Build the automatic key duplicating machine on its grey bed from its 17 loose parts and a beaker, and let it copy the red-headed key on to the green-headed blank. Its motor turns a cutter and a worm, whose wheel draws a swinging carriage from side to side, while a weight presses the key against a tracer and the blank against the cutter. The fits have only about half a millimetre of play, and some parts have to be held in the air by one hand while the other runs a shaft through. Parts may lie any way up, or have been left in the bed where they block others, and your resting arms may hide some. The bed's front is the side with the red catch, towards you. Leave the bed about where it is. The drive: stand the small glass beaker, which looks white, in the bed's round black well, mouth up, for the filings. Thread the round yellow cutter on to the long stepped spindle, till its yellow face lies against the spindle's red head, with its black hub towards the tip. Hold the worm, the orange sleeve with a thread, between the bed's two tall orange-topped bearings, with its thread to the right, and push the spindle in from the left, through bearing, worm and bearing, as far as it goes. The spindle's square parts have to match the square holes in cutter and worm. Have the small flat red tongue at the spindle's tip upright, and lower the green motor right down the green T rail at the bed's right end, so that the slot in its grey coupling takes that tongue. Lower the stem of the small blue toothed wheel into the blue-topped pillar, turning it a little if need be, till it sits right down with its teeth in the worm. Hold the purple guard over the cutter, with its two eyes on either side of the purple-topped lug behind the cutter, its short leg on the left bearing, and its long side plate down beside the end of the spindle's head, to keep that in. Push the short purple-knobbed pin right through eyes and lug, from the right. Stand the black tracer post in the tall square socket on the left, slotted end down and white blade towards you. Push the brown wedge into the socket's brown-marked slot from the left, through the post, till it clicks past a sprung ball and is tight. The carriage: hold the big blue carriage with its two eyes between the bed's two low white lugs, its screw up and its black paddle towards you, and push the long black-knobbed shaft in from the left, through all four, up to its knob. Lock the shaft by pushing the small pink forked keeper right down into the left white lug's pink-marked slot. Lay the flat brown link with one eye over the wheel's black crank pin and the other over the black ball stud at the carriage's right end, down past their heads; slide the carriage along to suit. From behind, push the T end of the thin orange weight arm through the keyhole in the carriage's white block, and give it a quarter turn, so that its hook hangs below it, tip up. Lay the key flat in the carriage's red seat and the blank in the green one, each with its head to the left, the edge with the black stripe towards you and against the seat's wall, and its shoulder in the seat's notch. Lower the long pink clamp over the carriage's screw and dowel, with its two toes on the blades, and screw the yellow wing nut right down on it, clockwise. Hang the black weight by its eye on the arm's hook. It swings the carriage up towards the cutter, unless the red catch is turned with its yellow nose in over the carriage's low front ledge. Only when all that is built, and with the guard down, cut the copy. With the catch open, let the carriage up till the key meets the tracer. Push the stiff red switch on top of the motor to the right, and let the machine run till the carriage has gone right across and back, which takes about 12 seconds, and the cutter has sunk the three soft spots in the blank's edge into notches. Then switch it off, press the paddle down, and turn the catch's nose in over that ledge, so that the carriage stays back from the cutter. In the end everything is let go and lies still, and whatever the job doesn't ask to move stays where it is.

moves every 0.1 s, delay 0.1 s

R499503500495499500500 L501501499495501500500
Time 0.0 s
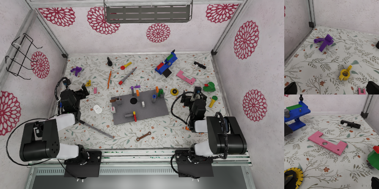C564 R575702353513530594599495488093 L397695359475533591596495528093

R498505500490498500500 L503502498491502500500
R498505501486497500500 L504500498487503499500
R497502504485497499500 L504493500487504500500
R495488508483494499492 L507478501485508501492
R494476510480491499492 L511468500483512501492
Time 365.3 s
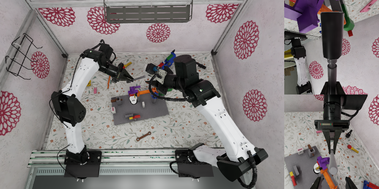C564 R504636335424548543535474590028 L487665350585549481535475590009

hold
R494503505501499502500
R489506509502499504500
R488505509502499504500
R488503511503499503500
R488501512503500503500
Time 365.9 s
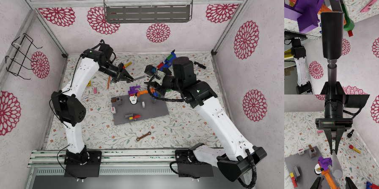C564 R502639335423548542534475591028 L487665350585549481535475590009

R490502511
R490506512
R490506513
R490506513
R491508512
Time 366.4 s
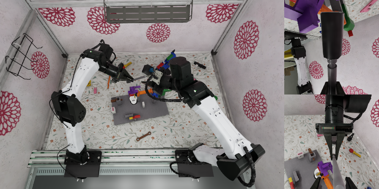C564 R499639336421545542534475591028 L486665350585549481535475590009

R492508513500501499500
R492509513
R493507513
R495502511
R497499510502502500500
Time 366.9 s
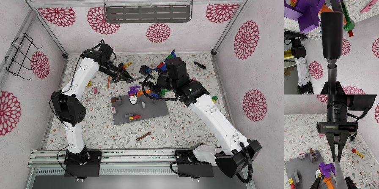C564 R497642337421547540532476592028 L486665350585549481535475591009

R498499510502502500500
R498499510502502500500
R498499510502502500500
R498499509502502500500
R499498507
R500496504
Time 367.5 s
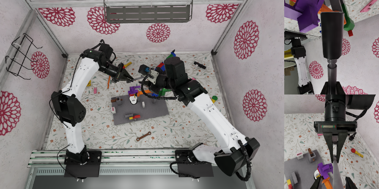C564 R496643339422547541533476591028 L486664350585549481535475590009

R500495502
R500496501
R500496500
R500497500
hold
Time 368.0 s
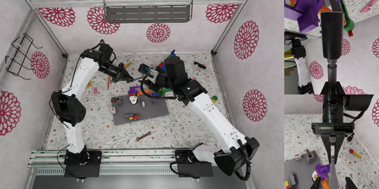C564 R496642340422546542534475591028 L486665350585549481535475590009

hold
hold
hold
R500501500500500500472
R500501499500500500472
R500501500500500500490
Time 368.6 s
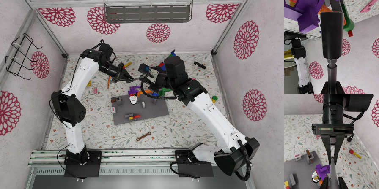C564 R496642340422546542534475591010 L486665350585549481535475590009

R501500500500500500491
R501500500500500500491
R501500500500500500491
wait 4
L500501500500501500516
L500500500500501500516
L500501500500500500513
L501504500
L501506500
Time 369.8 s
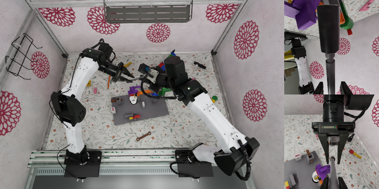C564 R496642340422546542534475591010 L486663350585549481535473590024

L500505501
L500504500
L500503501
L500502500
hold
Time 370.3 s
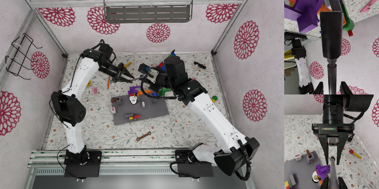C564 R496642340422546542534475591010 L486664350585549481535474590024

hold
hold
L489500500499501500500
L479500500498502501500
L470500507500502500500
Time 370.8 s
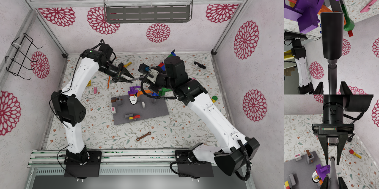C564 R496642340422546542534475591010 L486664350585549481535475590024

L464503516503501500500
L464505518510503501500
L467504517516505502500
L470500510522507504500
L470498506525507505500
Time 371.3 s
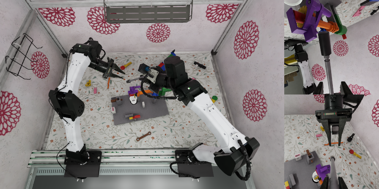C564 R496642340422546542534475591010 L473663357585551486536464586024

L468498501525508507500
L466492496527508508500
L466486493530509509500
L466484490530510510500
L467486489530510512500
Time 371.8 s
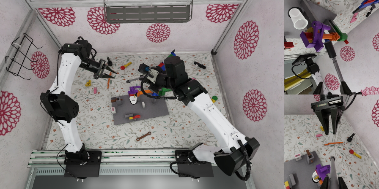C564 R496642340422546542534475591010 L461663357580560495545446572024

L466490490529511512500
L466493488527511514500
L466493488527511514500
L466494486527512515500
L466494485527513516500
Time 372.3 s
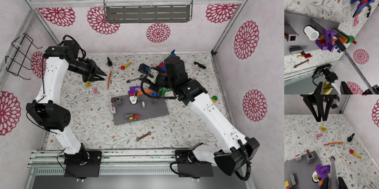C564 R496642339422546542534475591010 L450659351572569506559435549024

R500496501495501502491 L466494485527513517500
R500491501491503504491 L466496484526513518500
R499489502488504505491 L466498483525514519500
R499489505487505506491 L466498482524514520500
R499496506484505507491 L466500482523515521500
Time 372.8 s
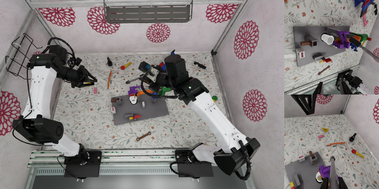C564 R496639339421546541536481591010 L439658343561578517574437523024

R499502506481506507491 L467501481522515521500
R498503506478507509491 L467502480521515522500
R498502507476507510491 L467503480520515523500
R498501507475508511491 L468504479519515523500
R498502508475508511491 L469505479518515523500
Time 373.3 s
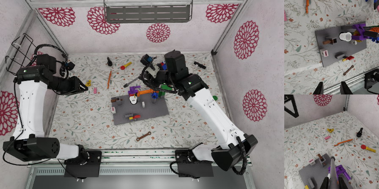C564 R496639340420548536543504590010 L428659332546585526588452498024

R498503507474508511491 L473505482515513521500
R498504507473508511491 L476505486512511518500
R498504507473508510491 L481504491510508515500
R498505507473508510491 L483504494508506512500
R498505506473508510491 L488501499506504510500
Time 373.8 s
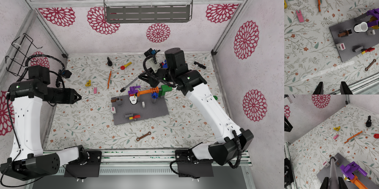C564 R496641342418548530549534580010 L421661323534588532594470483024

R499506506473509510491 L490499503505503507500
R499506506473509510491 L492499505504502506500
R499506507473508510491 L493499505504502505500
R499508508473508509491 L493499505504501505500
R499509508473508509491 L494498505504501504500
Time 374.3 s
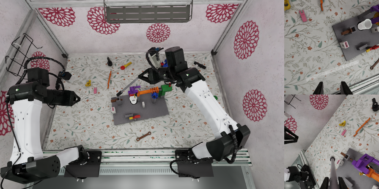C564 R496644343416548524552561560010 L420662321532589533594474480024

R499508507473508509491 L495498504503501503500
R499507506473508509491 L496498503502501502500
R499509507473508509491 L497498502
R500511507473508509491 L499499502
R500512508473507508491
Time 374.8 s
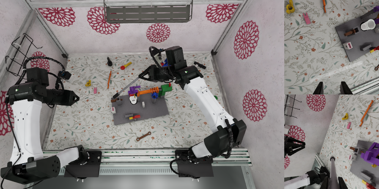C564 R496647345414547519550580532010 L419661322529589535595477478024

R500514508473507508491
R500517508472507508491
R500518507472507508491
R501520506475506508491
R501522506477505506491
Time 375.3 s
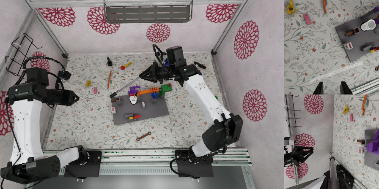C564 R497651347411544514545589501010 L419661323529589535595478478024

R500520506482504505491
R500517505487503503491
R500516503491502503491
R501516502493501502491
R501517502493500502491
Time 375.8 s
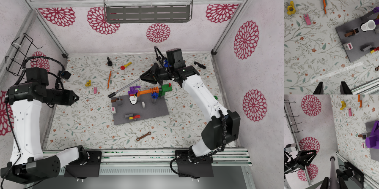C564 R497656348410543511541590484010 L419661323529589535595478478024

R501516503494500501491
R501515503495500501491
R501514503495500501491
R501513502496500501491
R501511503496500501491
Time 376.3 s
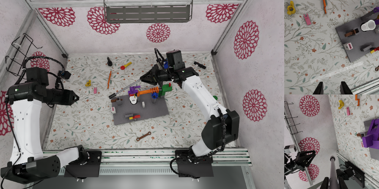C564 R497658348410543511541589481010 L419661323529589535595478478024

R500510502496500501491
R501509502497500501491
R501509502497500501491
R501509502497499500491
R500506502
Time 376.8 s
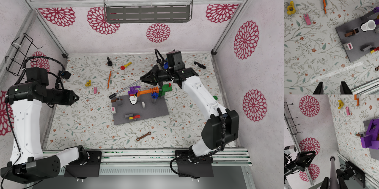C564 R497659348410542510540589479010 L419661323529589535595478478024

R499502500
R500498499
R500496498
R500496499
R500496499
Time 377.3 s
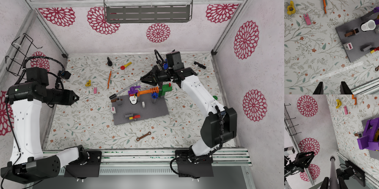C564 R497661349410543509540589477010 L419661323529589535595478478024

R500496499
R500495500
R500495500
R500495501
R500497500
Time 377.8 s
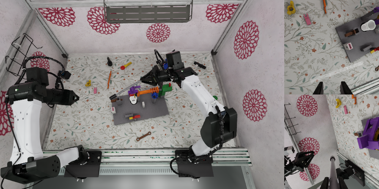C564 R497661348410543509540589478010 L419661323529589535595478478024

hold
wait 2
L510489506503505497500
L520478512506510493500
L530474520509515490500
L538478522510519487500
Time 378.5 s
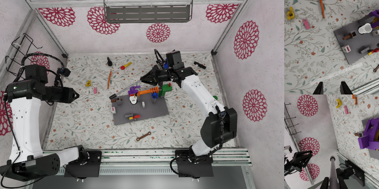C564 R497661349410543509540589478010 L420657326532587537594476474024

L531487515508516490500
L533489517509517489500
L537487519512518488500
L531488516511515490500
L533489517512516489500
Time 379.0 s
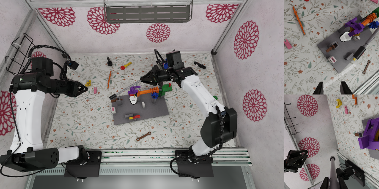C564 R497661349410543509540589478010 L432653332550579536583468455024

L537489518513518488500
L545490519514522486500
L549492518515523485500
L550493515516523484500
L551495512516523483500
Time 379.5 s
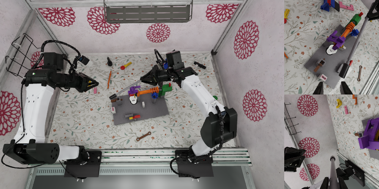C564 R497661348410543509540589478010 L446651339567567533567464435024

L552498510515523483500
L551501509515522483500
L538500506513517487500
L532503502511513489500
L528505500509511491500
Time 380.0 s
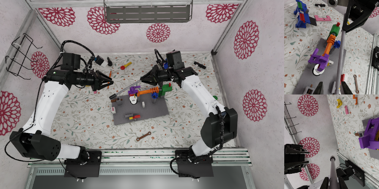C564 R497660348410543509540589478010 L463653342583551522544465417024

L528509497506510492500
L524508497505509493500
L518508498503506494500
L513509497501505495500
L511509495500504496500
